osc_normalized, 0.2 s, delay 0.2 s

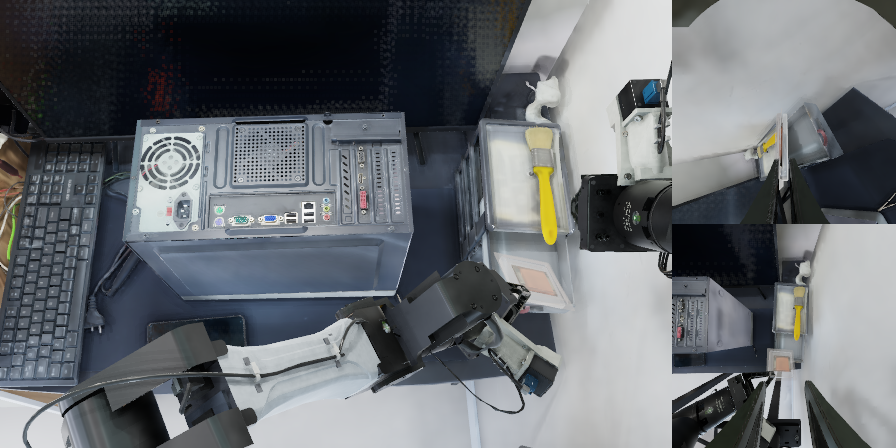R 276 -299 409, 46 0 -89, 0 -100 0, 42. L 230 -259 240, 32 -81 -50, -47 32 -82, 13. Camera 43 -28 952, 38 -1 -93, -2 -100 0

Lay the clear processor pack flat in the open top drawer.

[0.000, 0.000, 0.000, 0.000, 0.000, 0.000, 0.09, 0.002, -0.003, -0.002, 0.000, 0.000, 0.000, 1.00]
